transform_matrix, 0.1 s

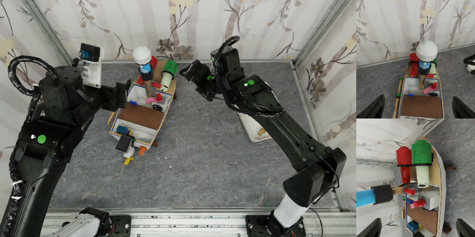R 440 -8 266, 55 57 -61, -18 -63 -75, 89. L 352 213 393, 87 -25 -43, -28 -96 -2, 89. Camera 2 36 858, 45 0 -89, 0 -100 0
right matrix: 0.814 -0.184 0.551 0.440 -0.527 -0.632 0.568 -0.008 0.244 -0.753 -0.612 0.266; gripper: 0.089
left matrix: 0.408 -0.285 0.867 0.352 -0.136 -0.958 -0.251 0.213 0.903 -0.015 -0.430 0.393; gripper: 0.089

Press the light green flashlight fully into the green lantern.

right matrix: 0.821 -0.205 0.533 0.431 -0.523 -0.645 0.557 -0.015 0.230 -0.736 -0.637 0.263; gripper: 0.090
left matrix: 0.415 -0.286 0.863 0.354 -0.139 -0.958 -0.251 0.213 0.899 -0.016 -0.438 0.390; gripper: 0.090
